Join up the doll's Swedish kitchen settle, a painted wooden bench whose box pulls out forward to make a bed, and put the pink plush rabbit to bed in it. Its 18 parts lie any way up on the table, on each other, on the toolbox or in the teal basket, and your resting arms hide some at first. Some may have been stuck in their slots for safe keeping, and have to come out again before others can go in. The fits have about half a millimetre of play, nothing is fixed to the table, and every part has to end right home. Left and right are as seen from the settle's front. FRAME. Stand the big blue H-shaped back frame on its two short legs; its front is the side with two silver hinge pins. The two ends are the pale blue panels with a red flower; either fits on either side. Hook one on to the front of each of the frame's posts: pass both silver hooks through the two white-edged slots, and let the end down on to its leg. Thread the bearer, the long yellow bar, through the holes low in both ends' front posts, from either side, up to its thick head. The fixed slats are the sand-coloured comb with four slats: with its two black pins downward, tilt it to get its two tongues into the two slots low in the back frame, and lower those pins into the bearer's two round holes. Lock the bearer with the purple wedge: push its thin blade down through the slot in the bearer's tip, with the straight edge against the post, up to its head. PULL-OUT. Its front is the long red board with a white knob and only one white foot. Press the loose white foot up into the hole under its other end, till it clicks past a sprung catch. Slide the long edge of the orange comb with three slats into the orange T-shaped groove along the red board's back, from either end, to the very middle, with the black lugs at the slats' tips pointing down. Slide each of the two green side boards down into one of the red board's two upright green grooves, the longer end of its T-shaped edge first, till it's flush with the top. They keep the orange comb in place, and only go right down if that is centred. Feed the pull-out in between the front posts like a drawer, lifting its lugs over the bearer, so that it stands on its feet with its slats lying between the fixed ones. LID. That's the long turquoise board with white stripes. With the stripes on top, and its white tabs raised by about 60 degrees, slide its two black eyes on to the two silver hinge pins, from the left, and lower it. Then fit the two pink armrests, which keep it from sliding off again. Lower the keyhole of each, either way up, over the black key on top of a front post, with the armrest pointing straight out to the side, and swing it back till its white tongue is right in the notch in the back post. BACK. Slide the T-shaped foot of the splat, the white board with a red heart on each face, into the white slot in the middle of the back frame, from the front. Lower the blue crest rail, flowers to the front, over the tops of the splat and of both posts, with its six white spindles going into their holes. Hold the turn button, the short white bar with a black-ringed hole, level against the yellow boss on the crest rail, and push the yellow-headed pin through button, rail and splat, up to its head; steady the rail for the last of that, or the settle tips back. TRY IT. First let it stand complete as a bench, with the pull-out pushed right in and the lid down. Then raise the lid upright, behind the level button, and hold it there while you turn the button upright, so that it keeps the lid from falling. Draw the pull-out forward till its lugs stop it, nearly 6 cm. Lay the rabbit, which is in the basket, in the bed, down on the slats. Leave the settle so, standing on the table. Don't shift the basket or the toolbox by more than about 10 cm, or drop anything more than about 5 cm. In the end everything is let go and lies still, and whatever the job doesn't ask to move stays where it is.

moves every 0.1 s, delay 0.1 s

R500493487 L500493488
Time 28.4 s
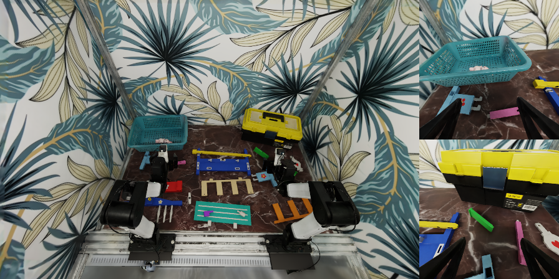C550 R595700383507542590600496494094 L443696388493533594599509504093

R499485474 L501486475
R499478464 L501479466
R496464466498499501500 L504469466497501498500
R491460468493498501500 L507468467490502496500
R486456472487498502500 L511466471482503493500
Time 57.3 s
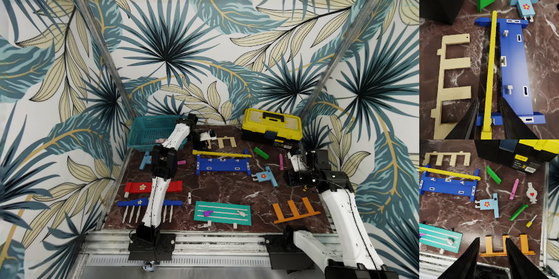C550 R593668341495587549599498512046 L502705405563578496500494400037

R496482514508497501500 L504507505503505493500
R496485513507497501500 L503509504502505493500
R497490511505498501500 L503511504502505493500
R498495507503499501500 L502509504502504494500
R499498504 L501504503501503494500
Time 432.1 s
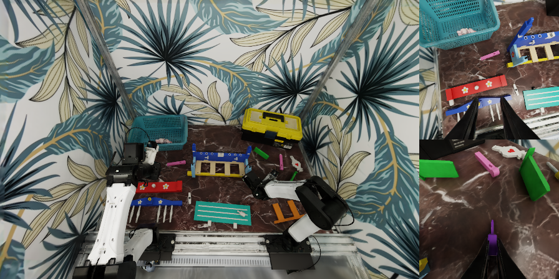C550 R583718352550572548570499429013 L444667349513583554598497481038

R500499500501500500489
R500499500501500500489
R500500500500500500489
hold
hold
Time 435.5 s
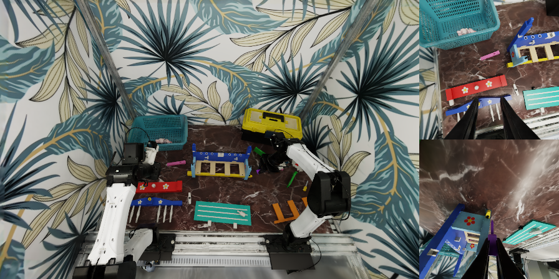C550 R571694362459591500516508402012 L444667349513583554598497481038

R481509506493511524490
R483508504494508520490
R485505506496507517490
R488503506497506514490
R490504504497505513490
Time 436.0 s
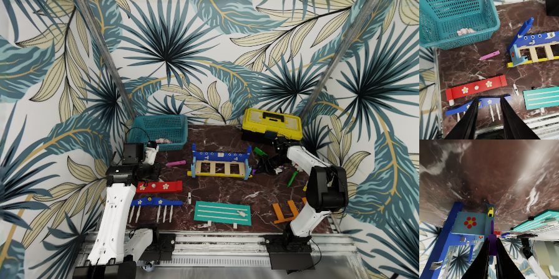C550 R567698363440580501504504400012 L444667349513583554598497481038

R491505504497505512490
R491505503497505511490
R491505503497505511490
R492502503497504509490
R494500503497503508490
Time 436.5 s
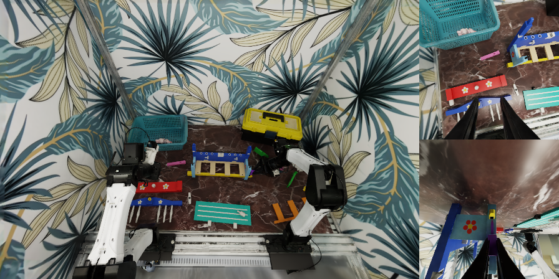C550 R566702364433574503498502400012 L444667349513583554598497481038

R495498502498502506490
R496498501498501505490
R496498500498501504490
R496498499498501504490
R497498500498501503490
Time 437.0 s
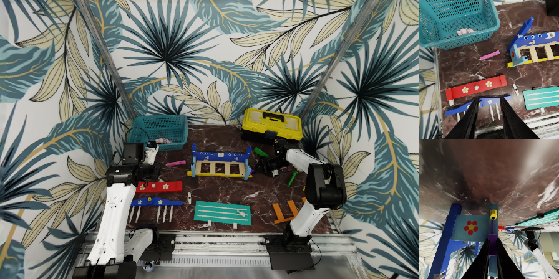C550 R565702365431572503497501400012 L444667349513583554598497481038

R498498500
hold
hold
hold
hold
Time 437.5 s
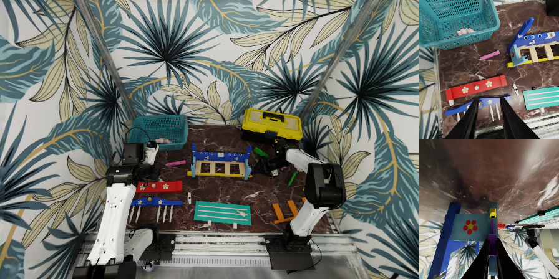C550 R565702365429570503496500400012 L444667349513583554598497481038

R501502500500500501490
R501505499499500502490
R501505499
R501506499
R500505499
R499505498
R498506498
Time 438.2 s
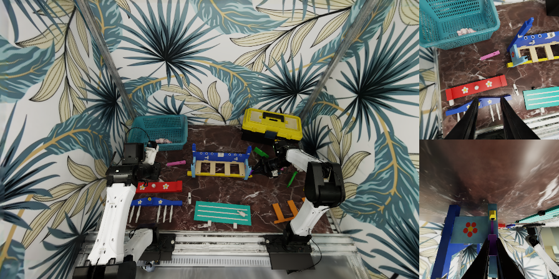C550 R565703365428569502495498400012 L444667349513583554598497481038

R498508498
R497509498
R498508499
R498506499
R499504499
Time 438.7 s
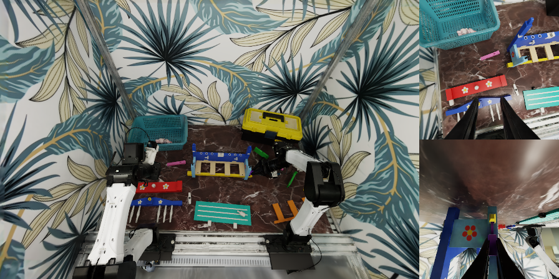C550 R565705365428569502495498400012 L444667349513583554598497481038

R498504499
R498503499
R498503499
R499503499
R500502499
hold
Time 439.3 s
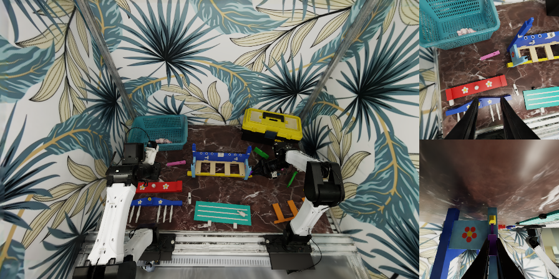C550 R565705365428569503495499400012 L444667349513583554598497481038

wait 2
R500503500
R499506500
R499507500
R499508500
R499508500
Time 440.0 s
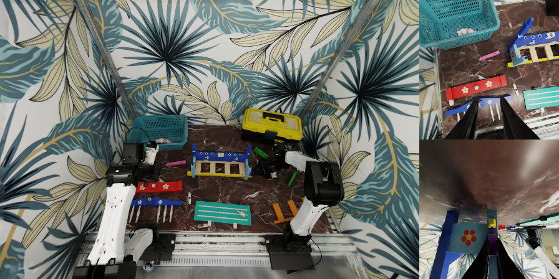C550 R565707365428569503495499400012 L444667349513583554598497481038

R499506500
R499507500
R498507500
R498507500
R498504500
